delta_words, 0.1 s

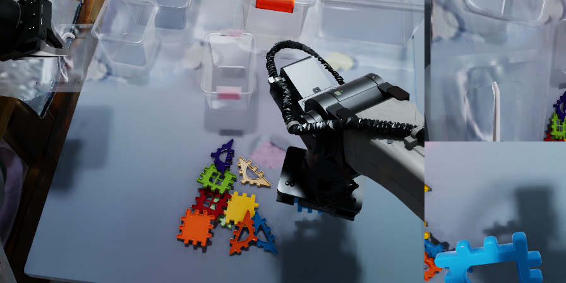R 114 638 237, 0 100 1, 96 0 -28, 51. L -248 553 449, 41 89 21, 91 -41 -4, 5. Camera 726, -4 88 47, 100 4 0

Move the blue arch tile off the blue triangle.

R right 1 down 28 tipaway 0 close 4 L right 0 tipaway 0 close 5
